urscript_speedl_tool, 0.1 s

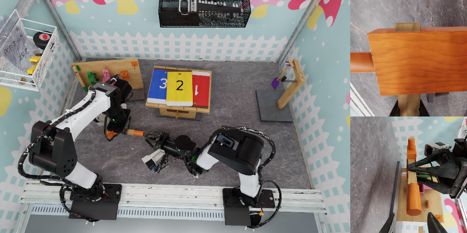R -112 805 348, -89 12 45, -7 -99 11, 37. L -208 808 379, 8 99 -10, 20 9 98, 18. Camera 922, 0 87 48, 100 0 0

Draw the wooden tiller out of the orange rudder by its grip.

speedl(in_tool([0.000, 0.000, 0.000, 0.00, 0.00, 0.00]), a=5) # right
rq_move(158) # right
speedl(in_tool([0.000, 0.000, 0.000, 0.00, 0.00, 0.00]), a=5) # left
rq_move(255) # left
